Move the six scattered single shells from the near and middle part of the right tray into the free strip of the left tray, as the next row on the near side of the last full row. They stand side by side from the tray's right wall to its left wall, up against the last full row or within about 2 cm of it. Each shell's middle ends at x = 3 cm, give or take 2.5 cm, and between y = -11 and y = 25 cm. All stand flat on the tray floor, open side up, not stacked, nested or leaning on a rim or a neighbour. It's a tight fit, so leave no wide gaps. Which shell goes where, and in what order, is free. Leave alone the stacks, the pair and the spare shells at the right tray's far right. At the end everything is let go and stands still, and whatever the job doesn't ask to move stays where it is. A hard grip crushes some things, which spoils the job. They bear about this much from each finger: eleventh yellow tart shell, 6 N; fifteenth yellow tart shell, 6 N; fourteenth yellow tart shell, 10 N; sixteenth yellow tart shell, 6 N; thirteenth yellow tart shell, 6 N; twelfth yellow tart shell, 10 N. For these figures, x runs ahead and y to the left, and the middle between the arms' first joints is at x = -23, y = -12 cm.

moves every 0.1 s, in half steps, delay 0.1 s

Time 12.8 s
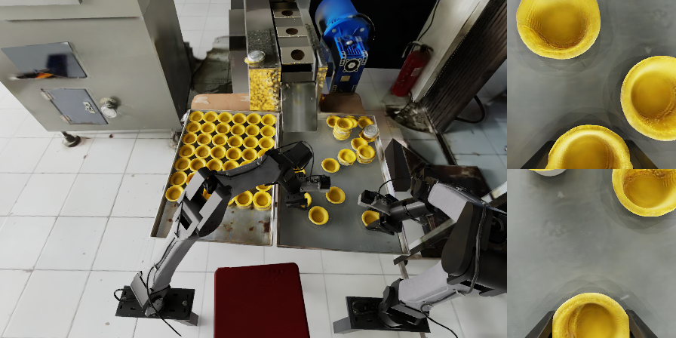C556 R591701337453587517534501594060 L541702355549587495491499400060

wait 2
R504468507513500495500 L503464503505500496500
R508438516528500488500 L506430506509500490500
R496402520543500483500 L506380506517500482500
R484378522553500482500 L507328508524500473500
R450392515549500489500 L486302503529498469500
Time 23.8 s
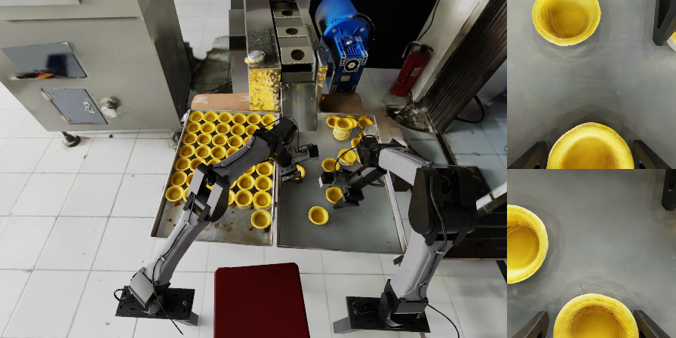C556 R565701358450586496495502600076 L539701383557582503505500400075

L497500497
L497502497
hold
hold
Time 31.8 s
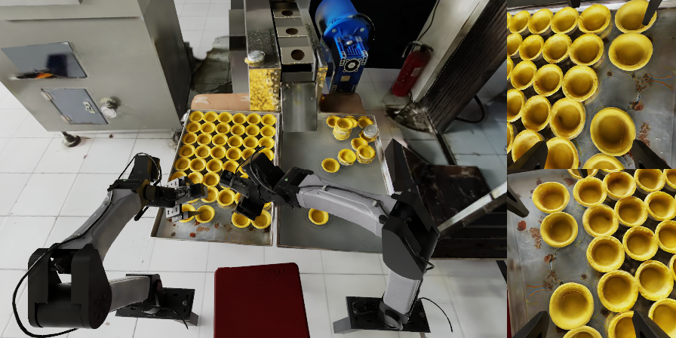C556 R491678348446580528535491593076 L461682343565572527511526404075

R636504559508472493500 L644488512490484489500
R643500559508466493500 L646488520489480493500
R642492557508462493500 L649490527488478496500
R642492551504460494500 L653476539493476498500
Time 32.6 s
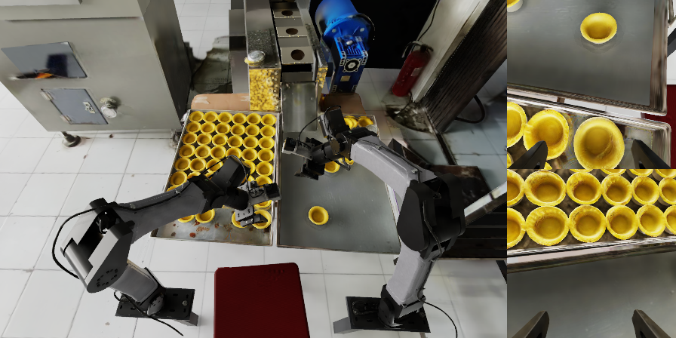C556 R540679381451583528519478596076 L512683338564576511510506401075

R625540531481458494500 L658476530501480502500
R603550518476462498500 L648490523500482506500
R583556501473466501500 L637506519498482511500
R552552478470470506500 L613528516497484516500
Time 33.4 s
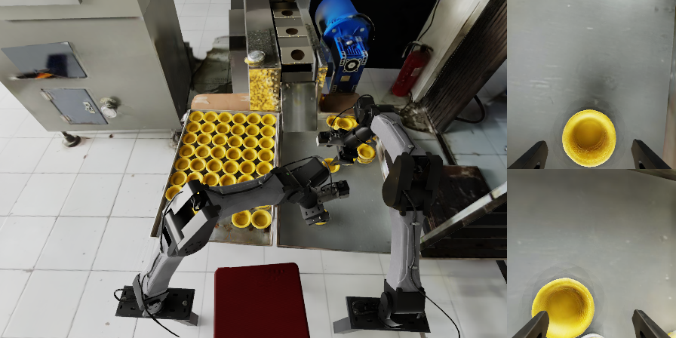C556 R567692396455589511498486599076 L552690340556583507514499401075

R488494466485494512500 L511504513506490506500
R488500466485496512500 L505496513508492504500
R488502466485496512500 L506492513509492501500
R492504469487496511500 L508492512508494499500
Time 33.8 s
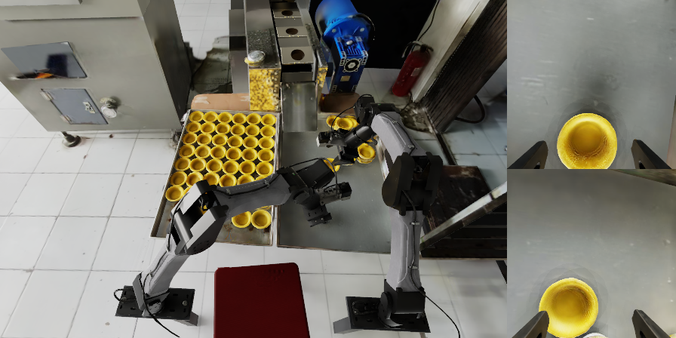C556 R566691394453588509496488599076 L552692340553584507515498401075

R494504477488498508500 L511490513510494499500
R499506484491500505500 L510490511508496497500
R501508489494500502500 L510492509508496497500
R501504496 L507496508
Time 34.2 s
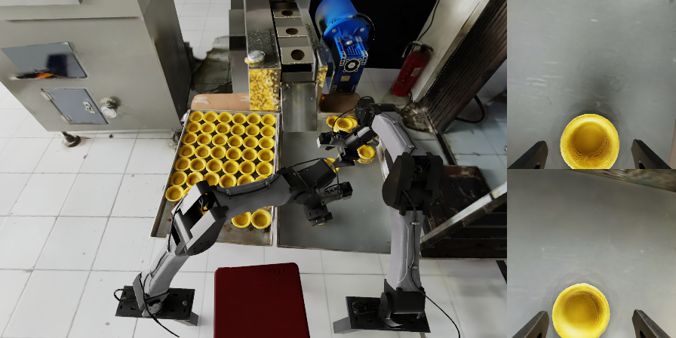C556 R565691392450586505495492600076 L553691341553584510517501402075

R501504496 L506498506
R501504497 L506498504
L505498502
L504498501
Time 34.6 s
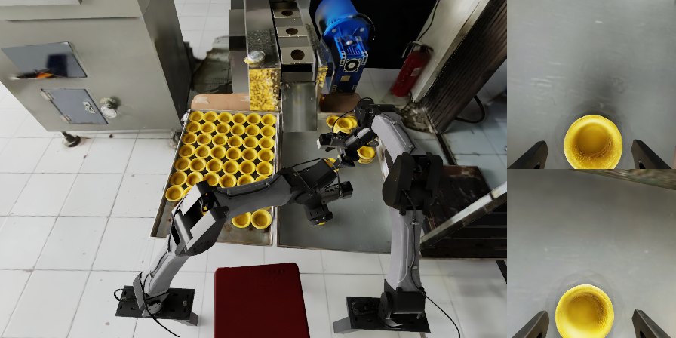C556 R565692391450586504495493600076 L553691341553584512518503402075

hold
hold
hold
hold
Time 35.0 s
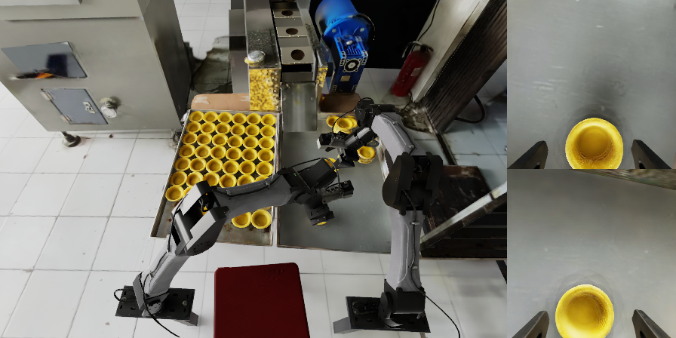C556 R565692391450586504495493600076 L554691342554583513518503402075

L499504496
L499504498
L499504498
L497504499
hold
R504518499496500499500 L497522497496502506500
R508536497491500499500 L494542496494500508500
R507552496487500498500 L494558496493500511500
R504564492485500499500 L494560494491502511500
R502550493487500498500 L494546496494502508500
R501530496491500499500 L494530496496500506500
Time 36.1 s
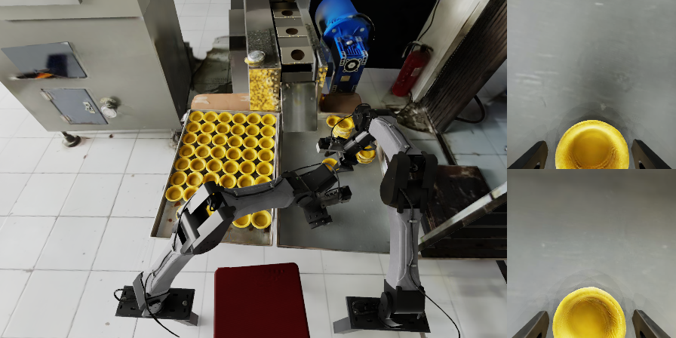C556 R566700390450586498495500600076 L553700341549587510518501402075

R501514497 L497512497
R502508499 L499504498
L499504496
L497504497
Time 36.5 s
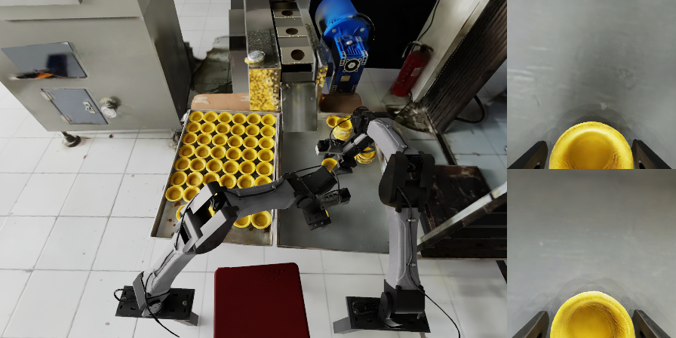C556 R566701390450586497495501600076 L553701341548587509518501402075

L499504496
L499504496
L499504498
L497504499
R501496502 L497504499
L497504499
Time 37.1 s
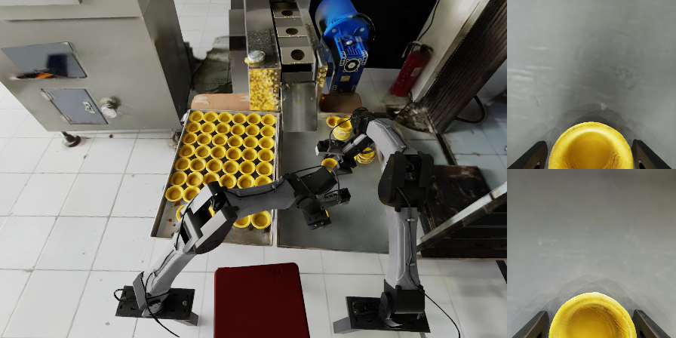C556 R566702390450586496495502600076 L553701341548587509518500402075

hold
hold
hold
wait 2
R500500500502500499482 L499502498498502501483
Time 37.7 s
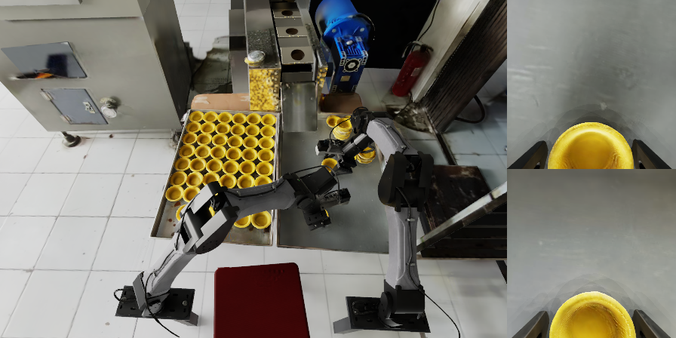C556 R566702390450586496495502600076 L553701341548587509518500402075

R500500500502500499482 L499502498498502501483
R500500500502500499490 L499500498498502501491
hold
hold
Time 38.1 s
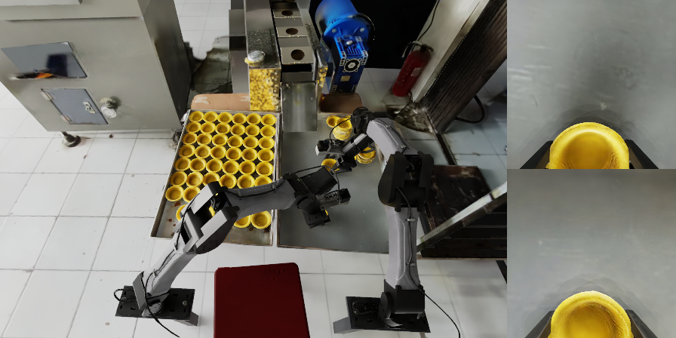C556 R566702390450587496495502600060 L553701341548587509518500402060

hold
R499468504508500499500 L503466501502500495500
R499434509517500500500 L505432502507500489500
R498390511527500499500 L506384504512500479500
R496348514538500500500 L504334507517500471500
R482332508543502502500 L486304507522500465500
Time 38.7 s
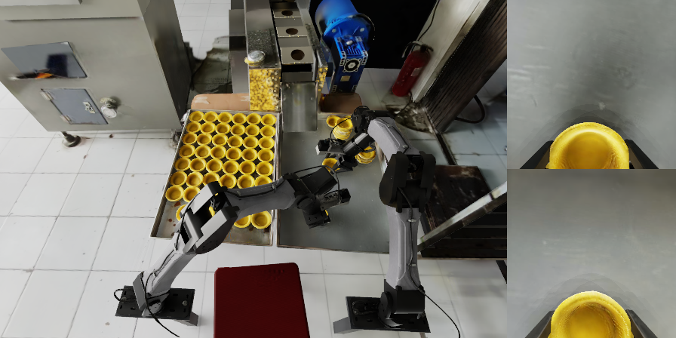C556 R567695390451587500495497600060 L553698341549586509518500402060

R467342496541504503500 L464294506525500462500
R440386478530506507500 L425338504523500467500
R414424472522508507500 L401384513522500471500
R384460464514512510500 L372436521521500480500
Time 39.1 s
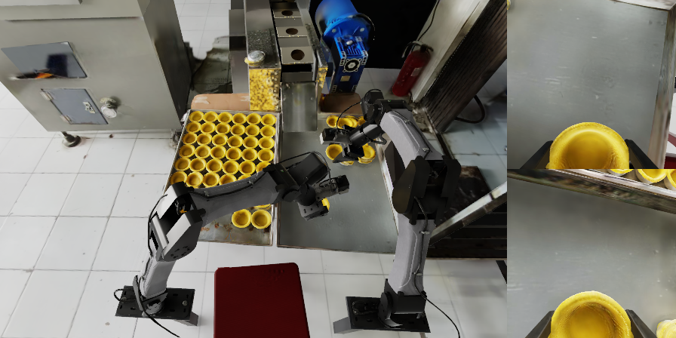C556 R563679387450586513497484599060 L546678339559580514518504402060

R369476462513518513500 L358460523521500482500
R361478463511522513500 L351466521524502483500
R356472469512526515500 L351462521528504482500
R354468474512528515500 L353460523532506483500
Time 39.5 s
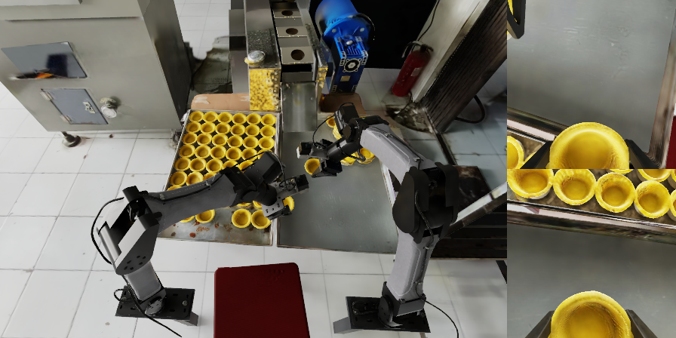C556 R540682372449586510500489599060 L516681341558580517521506402060

R354470470510530516500 L353466521533508485500
R354468468508530516500 L350476518533510491500
R353466466508532516500 L347486516530510496500
R353458466508532518500 L344492513530512502500
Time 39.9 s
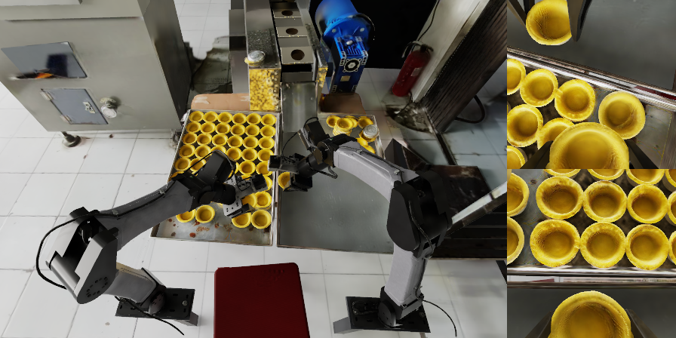C556 R517686361450586511508492599060 L488681345559577525524513404060

R352454464506534519500 L339500504526512508500
R352450464506534519500 L334502496522514514500
R350452463504534518500 L331502488521514518500
R352466468503532514500 L335510482513516521500
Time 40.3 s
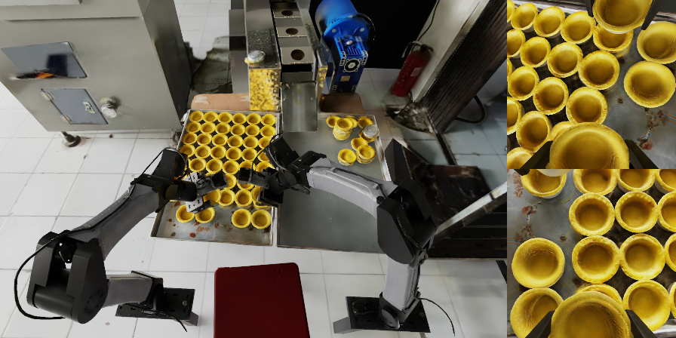C556 R496686348450586513518495598060 L459683351553577534527523406060

R351480479502532512500 L341520474505518521500
R375506486501530508500 L368534471493520515500
R394520488498528505500 L390540476484522510500
R421518497499524504500 L429534478484522503500
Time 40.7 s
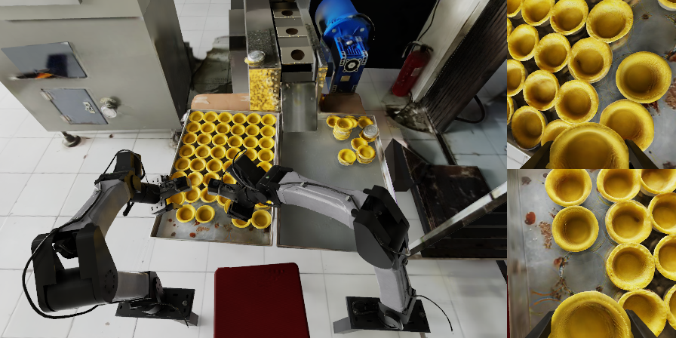C556 R478690340453587515526498597060 L432690350546583531525521406060

R435508507502520506500 L456526475485518501500
R456490513504516507500 L483508476493516498500
R467478515507512508500 L498494482497512499500
R474472515507508508500 L504486486499508498500
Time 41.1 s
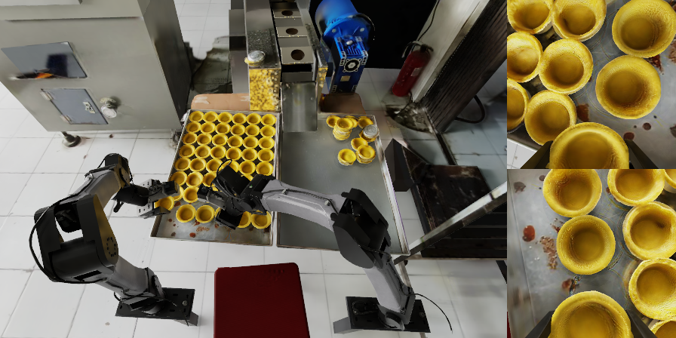C556 R473694339455588516532499595060 L426695349547585522518515403060

R473472513507506508500 L502484489
R472474512505504509500 L503486490
R472476512505504509500 L504486488
R479482507504502507500 L503488490
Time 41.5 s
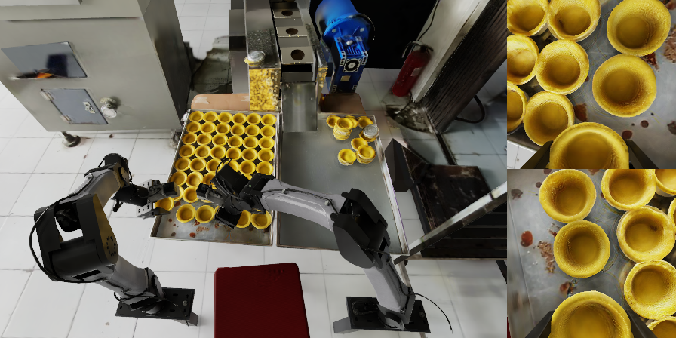C556 R471692340454587518534499594060 L426694348548585521517515403060

R487490505 L502488493
R491496503 L501490497
R493498504 L500492500
R495496504 L501492502
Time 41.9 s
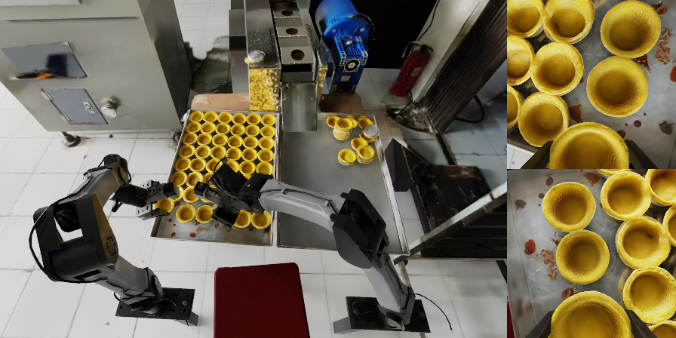C556 R470692340453587518534499594060 L427694347549585520517513402060

R495496504 L499492503
R495496504 L499494503
R495496504
R496496501
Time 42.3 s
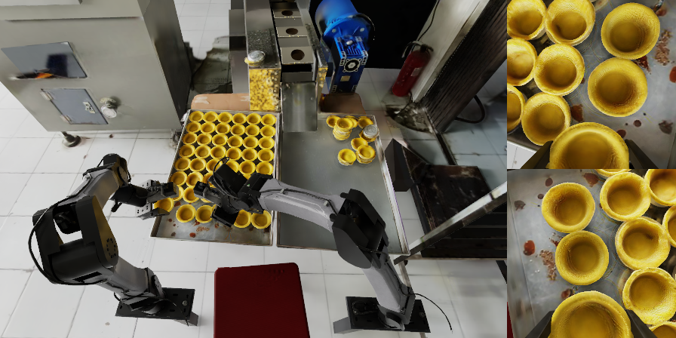C556 R470692341453586519534498594060 L427693347549585521516515402060

R496496501
hold
hold
hold
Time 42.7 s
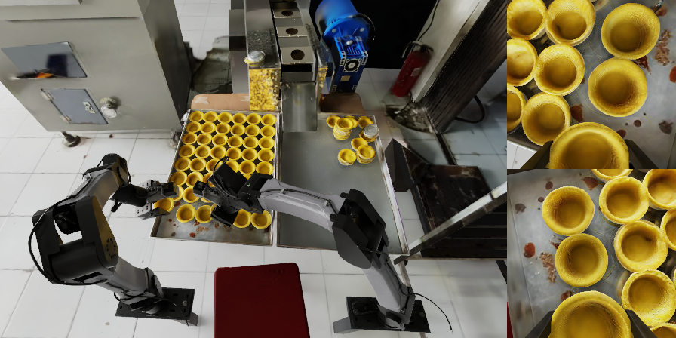C556 R469691341452586519534498594060 L427693347549585521516515402060

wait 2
R504516499499500496500 L501516497493500498500
R506532498496500495500 L502532493486500496500
R506544498495500491500 L503544490481500494500
R507550496495500491500 L504556488476500491500
R509544495495500491500 L504552486477500493500
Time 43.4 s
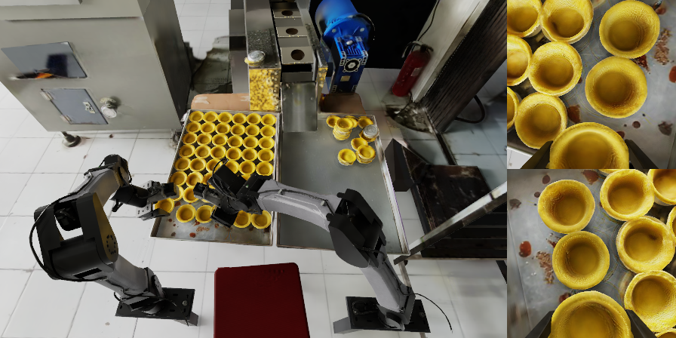C556 R469696341455587517534499594060 L427696346550585516517509402060

R507532496496500493500 L504544488481500494500
R507526496496500495500 L503536490484500495500
R508524497496500495500 L503534490485500494500
R508518497 L503528490488500496500
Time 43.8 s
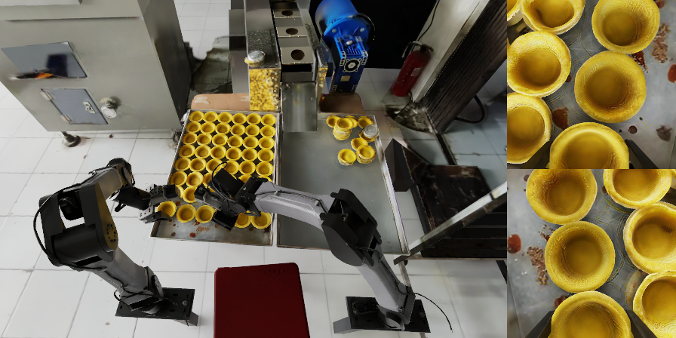C556 R470700340457589516534499594060 L427700345552585511517503401060

R508514497 L504522492490500497500
R506510498 L502518493493500498500
R506508498 L502518493493500498500
R508508497 L502518493493500498500
R506508498 L502518493492500496500
R506508498 L502518493493500498500
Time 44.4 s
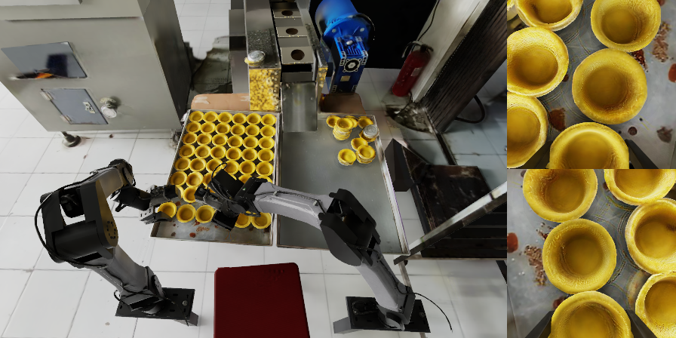C556 R470700340457589516534499594060 L427701345552585510517501401060

R506508498 L502512495
R506508498 L501506497
R506506498 L501504497
R506506498 L502504499
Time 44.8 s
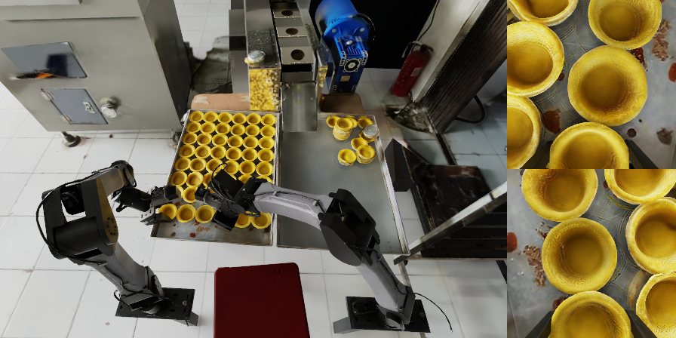C556 R470701340457589516534500594060 L427703345553584508517499401060

R506506498 L501504497
R506506498 L501504497
R506506498 L501504497
R506506498 L501502497
R506506498 L501502496
R505506496 L501502496
R503504497 L501502496
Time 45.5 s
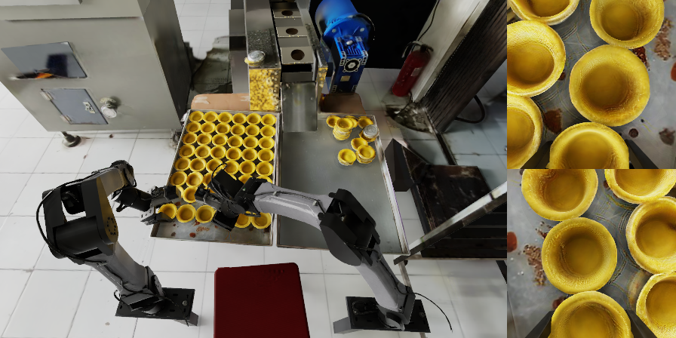C556 R470701340457589516534500594060 L427703345553584508517499401060

L501502496
L501502496
hold
hold
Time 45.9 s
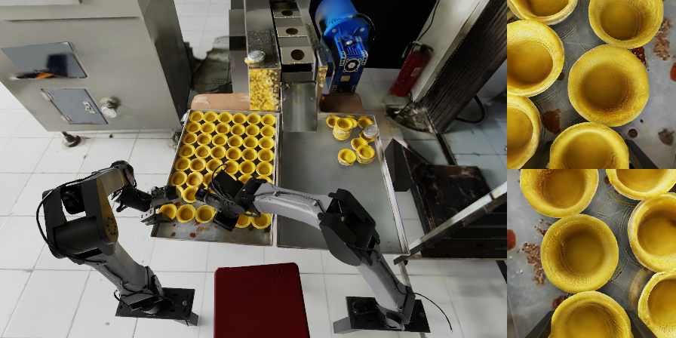C556 R470701340458589516534500594060 L427703344553584508517499401060

hold
hold
hold
R502500499500500500508 L500500500500500500508
R502500499500500500508 L500500500500500500508
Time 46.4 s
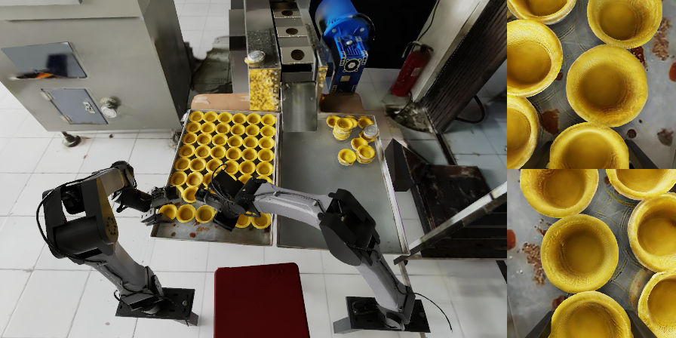C556 R470701340458589516534500594062 L428703344553584508517499401063

R502500499500500500505
hold
hold
hold
R496466501504500505500 L497468510514500504500
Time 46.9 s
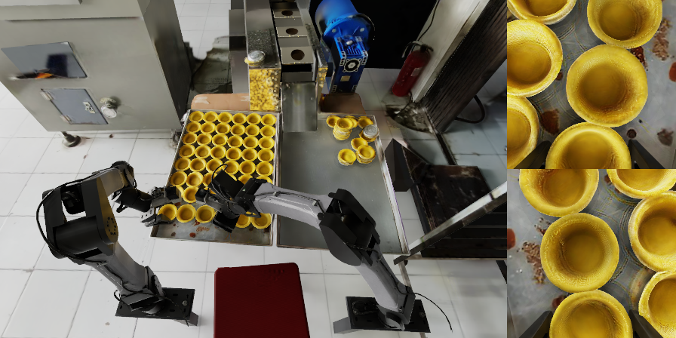C556 R471702340458589515534500594067 L427703344553584508517499401067

R493430504508500512500 L494438519527500510500
R491382505513500521500 L489400523541498515508
R490334508519500530500 L486376522548498517508
R504306501522500533509 L480388505534494514500
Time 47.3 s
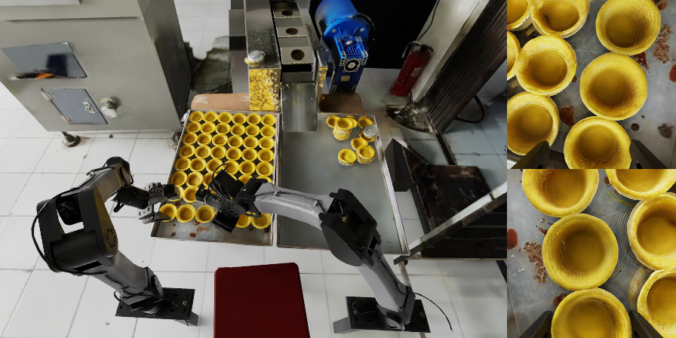C556 R470696340455588517534499594067 L426692347548585522517516403075

R519304494519500531509 L477410489516490509500
R544376481510500516500 L470446481487486500500
R561448473497500499500 L463468479471486495500
R570508470488500485500 L462480481464486493500
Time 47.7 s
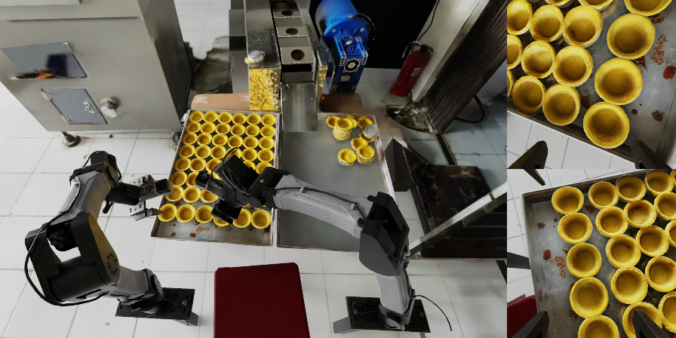C556 R474675338446581523534496594076 L423683346546585527523518404075

R571530472485500480500 L464494476459488493500
R559508480489500487500 L475486477471492495500
R542478486494498496500 L481476481480494498500
R523456492 L489476487490498501500
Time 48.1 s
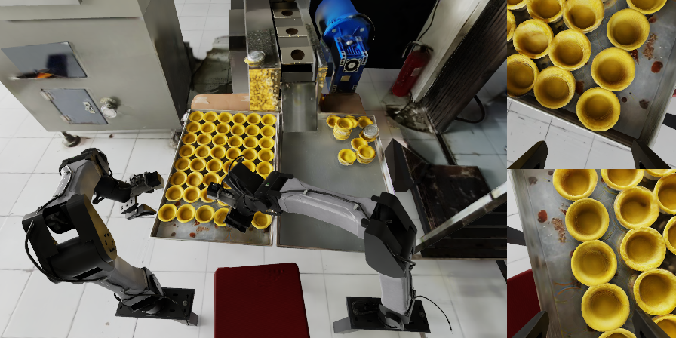C556 R483685334458589516535500594076 L418683344549586517529502404075

R511448496501496508500 L493482492492500503500
R507452496501496510500 L494488494494502502500
R505458496501496508500 L492490496
R503458497501496508500 L492490496
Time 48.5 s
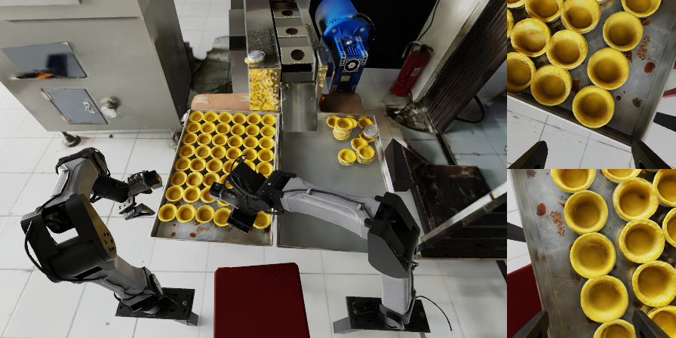C556 R484684334458589516536500593076 L418682343549586515530500405075

R503458497501496508500 L491488499
R501460497501498510500 L493490498
R497470499503498508500 L495494498
R497486499
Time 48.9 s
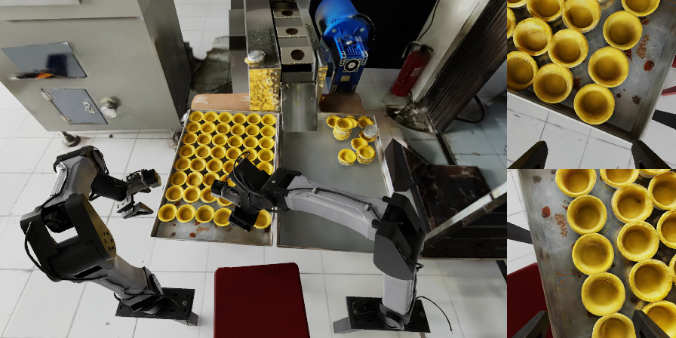C556 R485678334454587517535500594076 L417681343548586514529500404075

hold
R497508499
R498508501
R498508501
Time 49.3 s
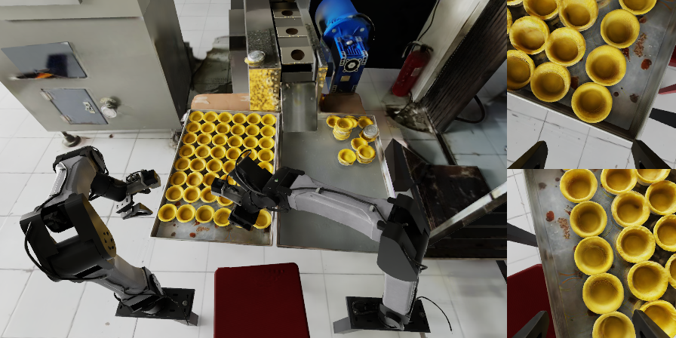C556 R485678334454587516534500594076 L417681343548587514529499404075

R498506501
R498506501
R498506501
R498506501
R498506501
R498506501
R498506501
R498506501
R498506501
R498506501
R498506501
R498506501
R499506503
R499506503
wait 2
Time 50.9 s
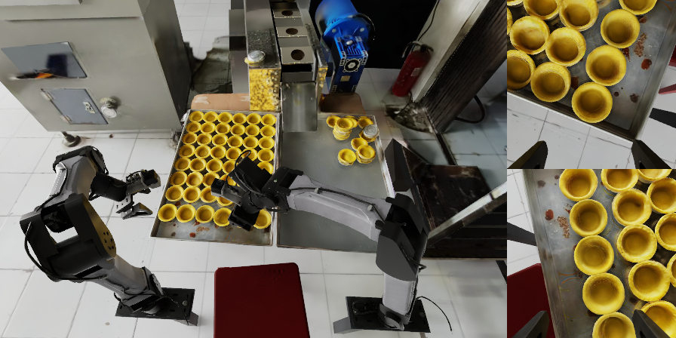C556 R485679334454587516534501594076 L417681343548587514529499404075

done
